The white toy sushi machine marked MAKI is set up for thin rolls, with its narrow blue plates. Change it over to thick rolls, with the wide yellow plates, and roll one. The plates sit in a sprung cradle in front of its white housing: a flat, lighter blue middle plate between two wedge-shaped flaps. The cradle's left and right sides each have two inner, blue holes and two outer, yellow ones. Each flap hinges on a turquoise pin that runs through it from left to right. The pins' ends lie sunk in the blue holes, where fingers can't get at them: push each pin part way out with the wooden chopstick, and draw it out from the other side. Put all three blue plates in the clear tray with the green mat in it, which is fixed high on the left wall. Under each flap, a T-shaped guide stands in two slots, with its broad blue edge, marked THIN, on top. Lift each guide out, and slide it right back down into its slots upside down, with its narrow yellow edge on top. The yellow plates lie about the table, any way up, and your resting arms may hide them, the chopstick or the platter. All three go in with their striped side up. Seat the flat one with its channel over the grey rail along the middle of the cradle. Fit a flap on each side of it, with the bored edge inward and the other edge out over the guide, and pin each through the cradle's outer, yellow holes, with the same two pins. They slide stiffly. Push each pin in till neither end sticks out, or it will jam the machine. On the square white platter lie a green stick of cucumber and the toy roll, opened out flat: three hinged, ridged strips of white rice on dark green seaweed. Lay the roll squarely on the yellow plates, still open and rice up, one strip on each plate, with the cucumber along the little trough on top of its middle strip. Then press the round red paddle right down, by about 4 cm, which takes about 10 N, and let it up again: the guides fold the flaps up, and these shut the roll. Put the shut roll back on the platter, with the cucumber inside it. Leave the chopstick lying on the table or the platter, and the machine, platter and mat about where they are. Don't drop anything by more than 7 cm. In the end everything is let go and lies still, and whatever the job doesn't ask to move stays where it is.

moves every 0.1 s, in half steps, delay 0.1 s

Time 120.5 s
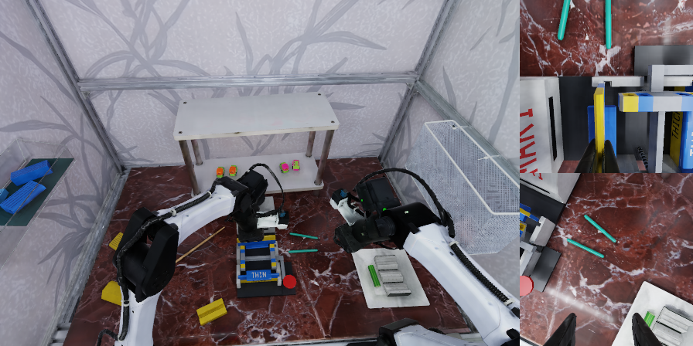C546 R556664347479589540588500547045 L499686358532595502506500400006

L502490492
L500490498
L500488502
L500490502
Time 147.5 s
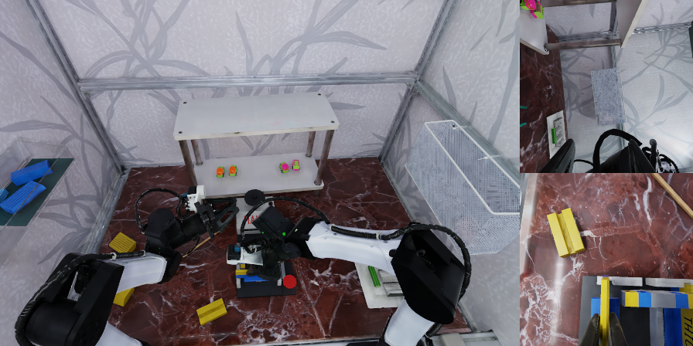C546 R490685330443582497493499600006 L483646361585492552497401490046

R505508503
R504506501
hold
hold
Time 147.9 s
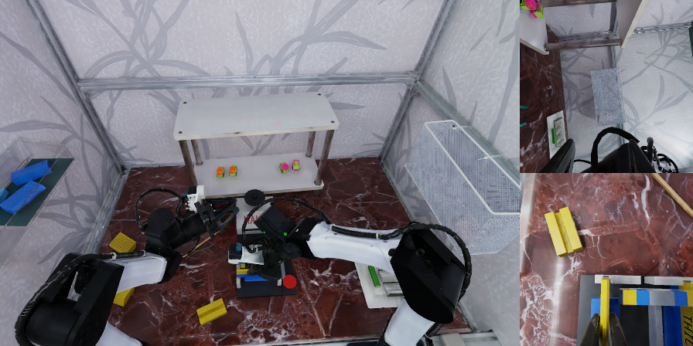C546 R491686331443582497494499600006 L483646361585492552497401490046

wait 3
R506500501
R509500504
R507500504
R504498501
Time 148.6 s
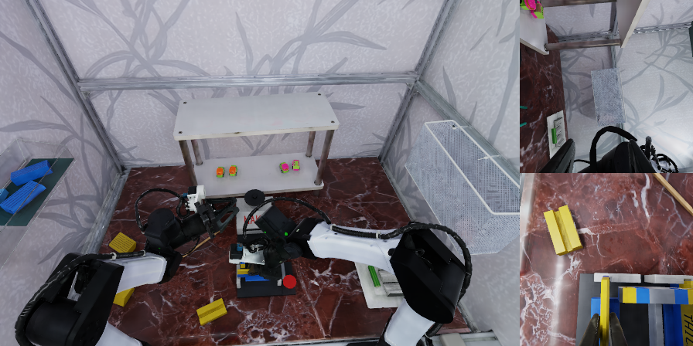C546 R491686331443582497494499600006 L483646361585492552497401490046

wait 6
R500504498
R500508500501500504495
R502512500
R501512502499502504495
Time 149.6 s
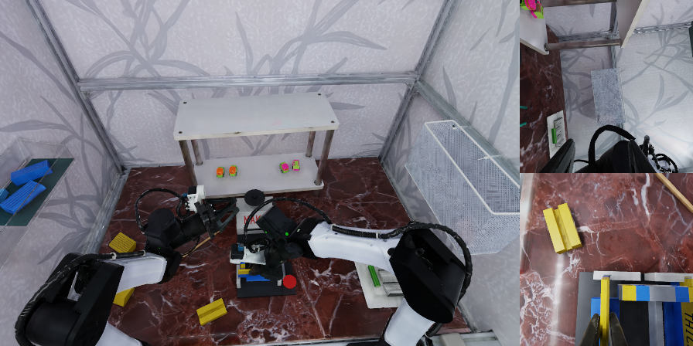C546 R492687332443582497493499600006 L483646361585492552497401490046

R505506503
R508504502
R512504501
R516504500500502498495
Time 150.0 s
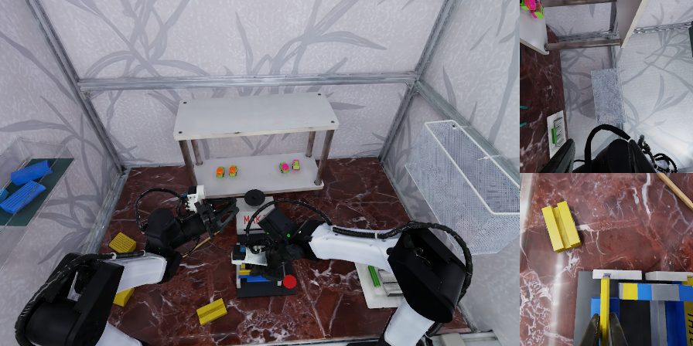C546 R492688332441581497493499600006 L483646361585492552497401490046

R514508502500502492495
R512512501502502486495
R510518502500502484495
R508522502501504480495
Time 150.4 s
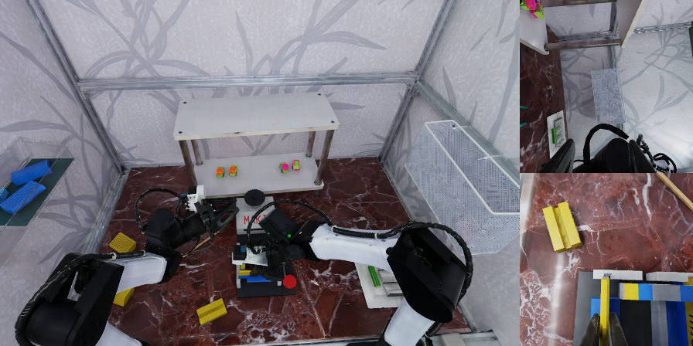C546 R492688332441580496493499600006 L483646361585492552497401490046

R507524504501504480495
R507528504502504482495
R507528504502504484495
R505528503502504486495
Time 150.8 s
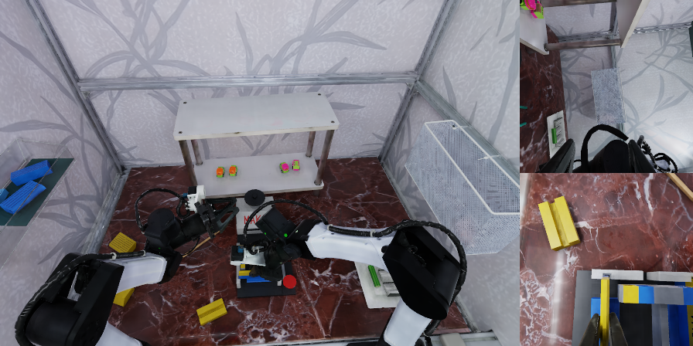C546 R492690332444583497493499600006 L483646361585492552497401490046

R503534503502504486495
R501536502501502488495
R501530502502502490495
R501526502502502492495
